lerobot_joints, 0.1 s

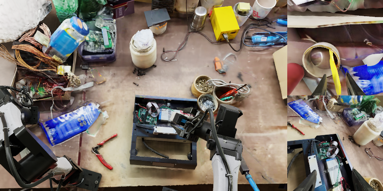R joints 1 71 53 -40 -51 -73, 278 -93 204, 32 79 -53, 93 -16 33, 58. L joints 57 88 54 -46 3 35, 163 469 61, 14 12 -98, 38 -93 -6, 30. Camera 19 -42 1019, 35 10 -93, 27 -96 0
{"right_j1.pos": 1.1, "right_j2.pos": 70.9, "right_j3.pos": 53.5, "right_j4.pos": -40.3, "right_j5.pos": -51.0, "right_j6.pos": -73.1, "right_grip.pos": 63, "left_j1.pos": 57.3, "left_j2.pos": 87.8, "left_j3.pos": 53.9, "left_j4.pos": -46.2, "left_j5.pos": 3.4, "left_j6.pos": 35.5, "left_grip.pos": 32}

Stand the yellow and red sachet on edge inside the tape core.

{"right_j1.pos": 1.1, "right_j2.pos": 70.9, "right_j3.pos": 53.5, "right_j4.pos": -40.3, "right_j5.pos": -51.0, "right_j6.pos": -73.1, "right_grip.pos": 64, "left_j1.pos": 57.2, "left_j2.pos": 87.7, "left_j3.pos": 54.0, "left_j4.pos": -45.9, "left_j5.pos": 3.3, "left_j6.pos": 35.5, "left_grip.pos": 33}
